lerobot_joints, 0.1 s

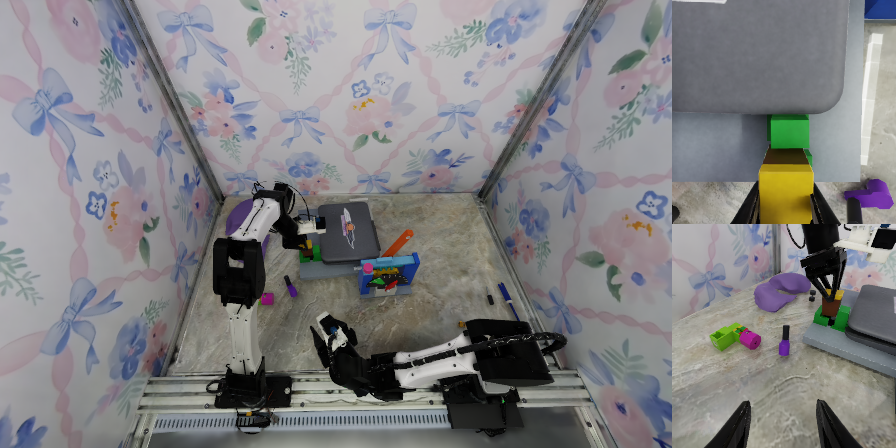R joints 90 102 49 28 52 19, 134 121 152, 79 54 -28, 57 -82 2, 48. L joints -8 122 105 -69 23 76, 419 185 113, 3 -40 -92, -100 -10 1, 30. Camera -116 85 900, 62 -1 -78, -1 -100 0
{"right_j1.pos": 89.8, "right_j2.pos": 102.3, "right_j3.pos": 48.8, "right_j4.pos": 28.0, "right_j5.pos": 52.5, "right_j6.pos": 19.3, "right_grip.pos": 52, "left_j1.pos": -7.6, "left_j2.pos": 121.7, "left_j3.pos": 105.3, "left_j4.pos": -68.5, "left_j5.pos": 23.4, "left_j6.pos": 76.0, "left_grip.pos": 32}

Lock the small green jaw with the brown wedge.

{"right_j1.pos": 89.8, "right_j2.pos": 102.3, "right_j3.pos": 48.8, "right_j4.pos": 28.0, "right_j5.pos": 52.5, "right_j6.pos": 19.3, "right_grip.pos": 53, "left_j1.pos": -7.9, "left_j2.pos": 120.7, "left_j3.pos": 103.8, "left_j4.pos": -67.4, "left_j5.pos": 23.2, "left_j6.pos": 75.1, "left_grip.pos": 19}
